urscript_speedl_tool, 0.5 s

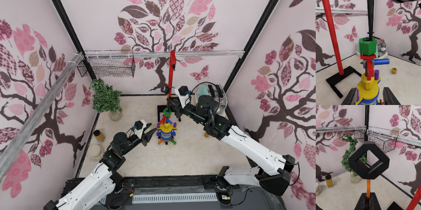R 53 456 420, -75 8 65, 65 -5 76, 3. L -38 598 347, 75 3 66, 66 1 -75, 34. Camera 894, -1 76 65, 100 1 0

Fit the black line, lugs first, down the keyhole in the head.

speedl(in_tool([-0.010, 0.000, 0.000, 0.00, -0.01, 0.00]), a=5) # right
rq_move(255) # right
speedl(in_tool([0.000, 0.000, 0.000, 0.00, 0.00, 0.00]), a=5) # left
rq_move(153) # left
